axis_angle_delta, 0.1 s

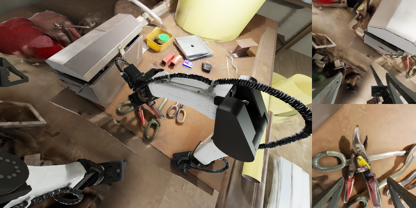R 313 -10 83, 34 -3 -94, 31 -94 14, 93. L 281 387 304, 46 -2 -89, -2 -100 1, 94. Camera 34 15 574, 44 -15 -89, -13 -99 10

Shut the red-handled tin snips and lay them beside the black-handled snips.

right position: -0.2 0.0 0.2; rotation: 0.90 0.42 0.13 0.9; gripper: 9.4
left position: 0.0 0.0 0.0
